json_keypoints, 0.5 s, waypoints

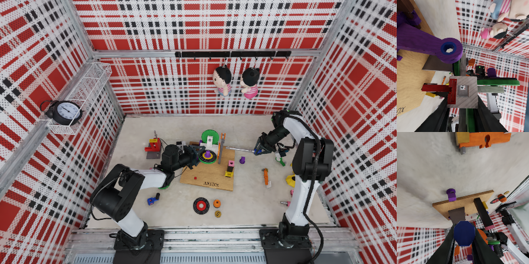R 367 -243 130, -13 53 -84, -95 17 26, 26. L 346 34 171, 55 -81 -19, 25 -5 97, 40. Camera -126 56 880, 64 0 -77, -1 -100 0
{"right": {"points": [382.9, -306.8, 230.2, 389.0, -246.7, 124.0, 345.4, -238.8, 136.0]}, "left": {"points": [279.7, 131.8, 193.3, 353.7, 32.9, 199.7, 338.6, 36.0, 141.8]}}

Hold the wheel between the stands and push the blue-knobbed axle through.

{"right": {"points": [382.9, -306.8, 230.5, 376.8, -244.3, 127.7, 357.8, -240.9, 132.9]}, "left": {"points": [292.7, 126.5, 184.0, 360.5, 27.8, 171.1, 355.4, 28.9, 151.8]}}
